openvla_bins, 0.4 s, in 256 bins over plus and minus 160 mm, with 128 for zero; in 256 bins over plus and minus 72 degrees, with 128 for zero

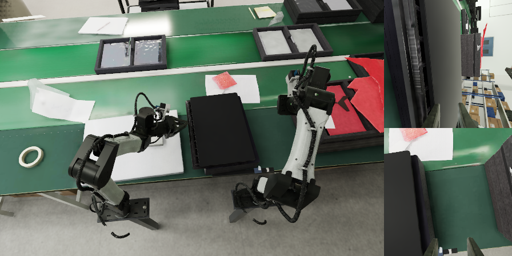R 339 -81 809, 3 -5 100, 100 1 -3, 30. L -32 -17 958, 90 -17 40, 28 -45 -84, 19. Camera 967, -2 -48 -87

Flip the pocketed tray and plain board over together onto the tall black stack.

128 128 128 128 128 128 80 117 130 133 142 146 137 160
